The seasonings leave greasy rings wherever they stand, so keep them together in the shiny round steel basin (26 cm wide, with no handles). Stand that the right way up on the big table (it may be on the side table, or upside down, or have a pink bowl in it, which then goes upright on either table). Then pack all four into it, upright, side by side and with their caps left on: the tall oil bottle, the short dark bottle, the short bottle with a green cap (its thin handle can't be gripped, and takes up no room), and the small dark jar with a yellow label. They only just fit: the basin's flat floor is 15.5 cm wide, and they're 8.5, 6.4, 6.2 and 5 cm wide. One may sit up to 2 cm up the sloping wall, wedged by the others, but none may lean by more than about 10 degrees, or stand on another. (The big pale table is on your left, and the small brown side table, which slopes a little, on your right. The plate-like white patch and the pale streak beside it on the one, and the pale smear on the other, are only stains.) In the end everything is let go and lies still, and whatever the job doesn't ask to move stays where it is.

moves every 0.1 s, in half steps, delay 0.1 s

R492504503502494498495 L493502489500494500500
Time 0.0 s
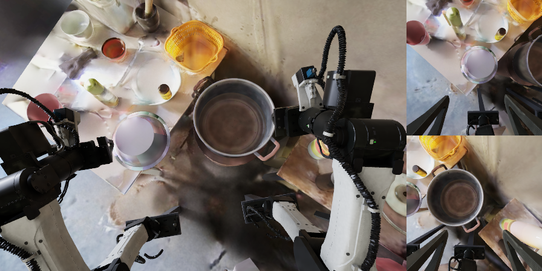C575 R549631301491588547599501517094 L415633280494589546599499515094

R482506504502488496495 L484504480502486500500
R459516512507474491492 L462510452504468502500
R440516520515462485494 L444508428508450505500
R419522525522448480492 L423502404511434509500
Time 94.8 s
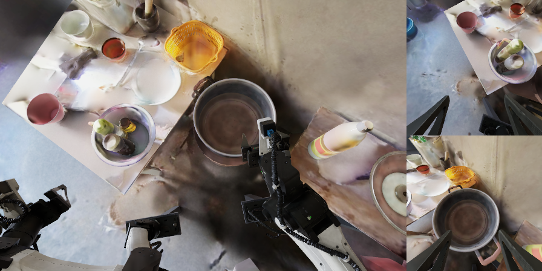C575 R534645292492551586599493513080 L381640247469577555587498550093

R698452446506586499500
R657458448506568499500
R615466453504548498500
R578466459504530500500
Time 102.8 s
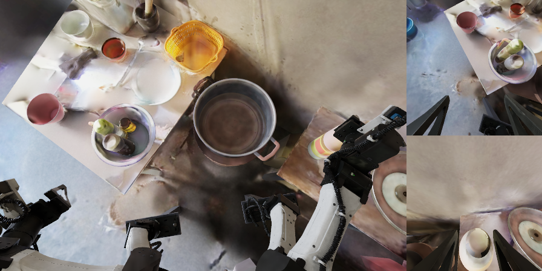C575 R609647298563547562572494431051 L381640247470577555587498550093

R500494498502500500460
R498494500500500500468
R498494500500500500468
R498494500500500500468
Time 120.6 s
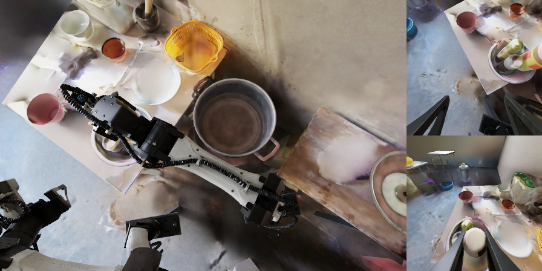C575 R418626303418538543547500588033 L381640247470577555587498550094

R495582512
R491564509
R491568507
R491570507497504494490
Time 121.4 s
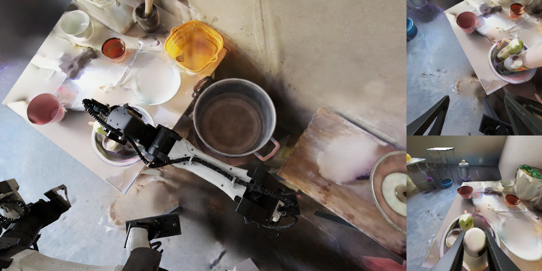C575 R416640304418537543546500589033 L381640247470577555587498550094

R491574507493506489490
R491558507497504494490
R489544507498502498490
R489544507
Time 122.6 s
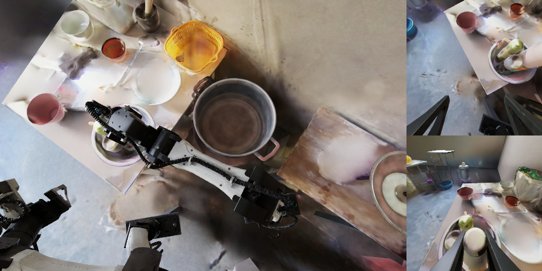C575 R416640304417534544547500588033 L381640247470577555587498550094

R491544505497502494490
R491544505497502494490
R491544505497502494490
R491544505497502494490
R491544505497502494490
R493542505497502494490
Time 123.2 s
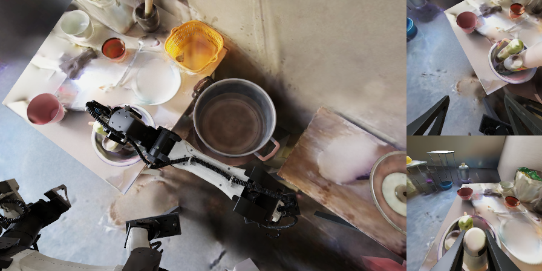C575 R415640304417533544547500588033 L381640247470577555587498550094

R496542504495502491490
R500540502495502491490
R502540500493502489490
R502540500493502489490
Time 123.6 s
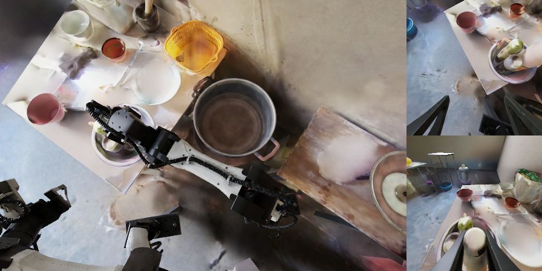C575 R414641305416532545547500588033 L381640247470577555587498550094

R502540500493502489490
R502540500493502489490
R502540500493502489490
R502540500493500489490
R504540500493500489490
R504540500493500489490
R504540500493500489490
R504540500493500489533
R504540500493500489533
R504540498493500489528
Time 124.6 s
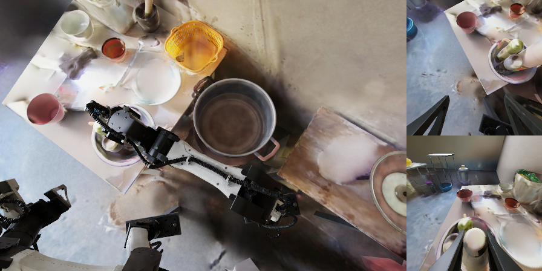C575 R414639305416529546547499588050 L381640247470577555587498550094

R508556497488500483500
R508560497488500481500
R508562497488500479500
R508562497488500479500
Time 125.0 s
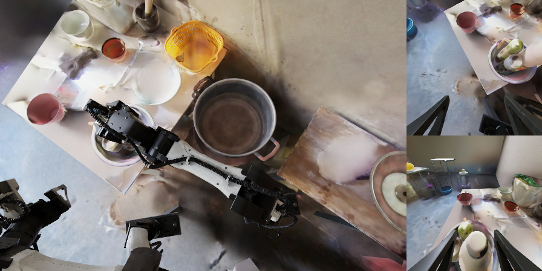C575 R413638305415526546547499588064 L381640247470577555587498550094

R517554492488500479500
R523548488488500479500
R544530478488500479500
R565512466488500479500
R588490462488502481500
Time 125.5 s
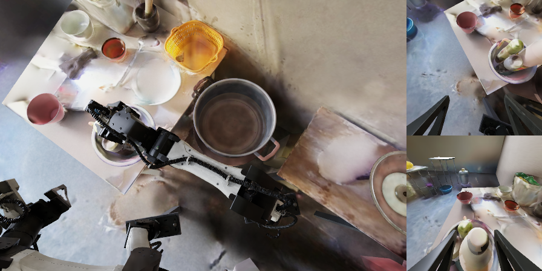C575 R414640305416529546547499588064 L381640247470577555587498550094

R602466461490502483500
R595472469490502483500
R598498487484504474500
R602528504479506466500
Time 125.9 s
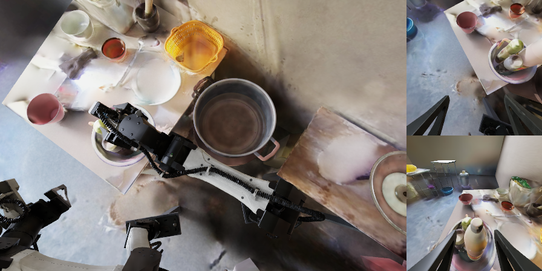C575 R424628300415525546548499588064 L381640247470577555587498550094

R601550514477508462500
R605550520476508460500
R605544518474506459500
R606538522474506459500
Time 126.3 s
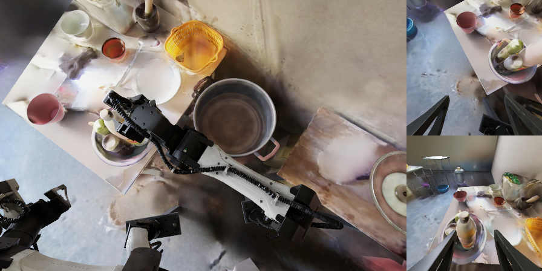C575 R436627305420533550553500585064 L381640247470577555587498550094

R610522522473506461500
R611506514475506464500
R606504504475504466500
R587512490477500470500
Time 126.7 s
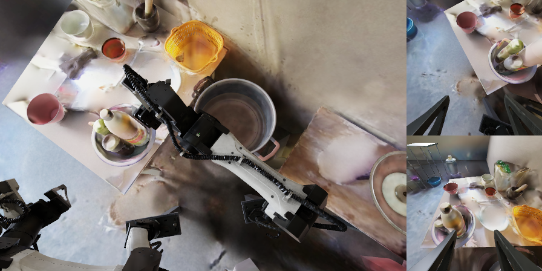C575 R448627314428544553559500581064 L381640247470577555587498550094

R580518481477500470500
R574520477477498472500
R572516479478500474500
R568516480480500476500
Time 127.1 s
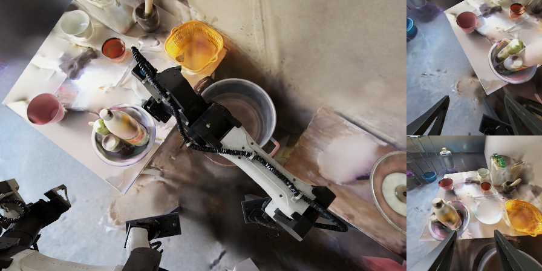C575 R455625317432551553561499579064 L381640247470577555587498550094

R560520478480498478500
R555522475480498478500
R551520475480498480500
R551520475480498480500
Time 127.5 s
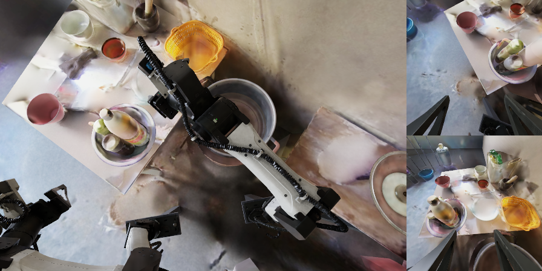C575 R460624319435554553563499578064 L381640247470577555587498550094

R550524477480498480500
R548528476480498480500
R541530474480498482500
R535532471482496482500
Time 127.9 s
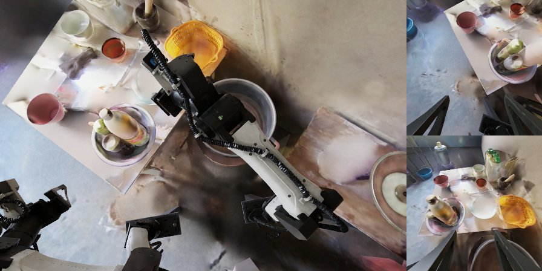C575 R463623319436555553564499577064 L381640247470577555587498550094

R531530471481496484500
R531530473483496484500
R531530473483496484500
R531528473483496484500
R531530473483496484500
R531528473483498484500
R531530473481498484500
R531530473481498484500
R531528473483498484500
R530528475483498484500
R530528475483498484500
R530528475483498484500
R530528475483498484500
R530528475483498484500
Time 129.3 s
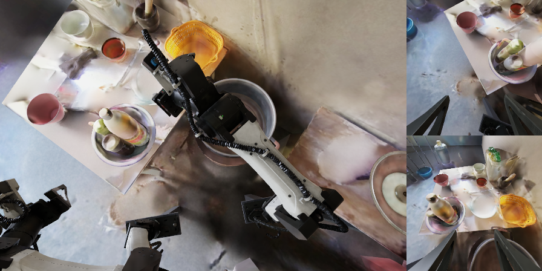C575 R463623319436556553563499578064 L381640247470577555587498550094

R529528475483498484500
R525528474483498486500
R520528476485498489500
R518526480487498489500
